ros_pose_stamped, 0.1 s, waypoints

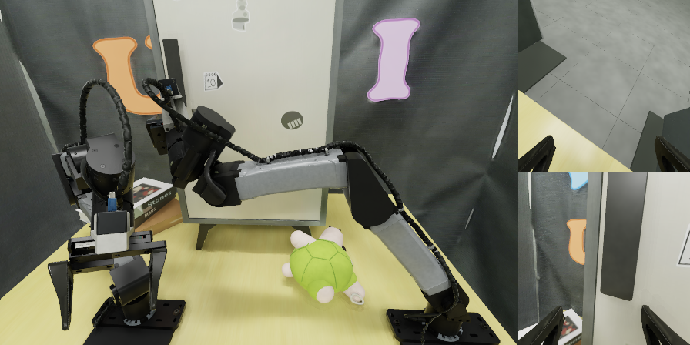R 164 236 434, 88 38 29, 38 -92 8, 73. L -186 218 265, -77 -31 -55, -50 84 22, 93. Camera -409 5 555, 91 8 -41, 8 -100 -3
right_pose: {position: {x: 0.1641, y: 0.2359, z: 0.4345}, orientation: {x: -0.577, y: -0.146, z: -0.793, w: 0.131}}
right_gripper: {position: 0.0733}
left_pose: {position: {x: -0.1861, y: 0.2177, z: 0.2655}, orientation: {x: 0.282, y: -0.835, z: 0.027, w: 0.472}}
left_gripper: {position: 0.0926}

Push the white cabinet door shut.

right_pose: {position: {x: 0.1324, y: 0.2057, z: 0.4530}, orientation: {x: -0.571, y: -0.117, z: -0.800, w: 0.144}}
right_gripper: {position: 0.0748}
left_pose: {position: {x: -0.1864, y: 0.2176, z: 0.2659}, orientation: {x: 0.287, y: -0.835, z: 0.029, w: 0.470}}
left_gripper: {position: 0.0932}
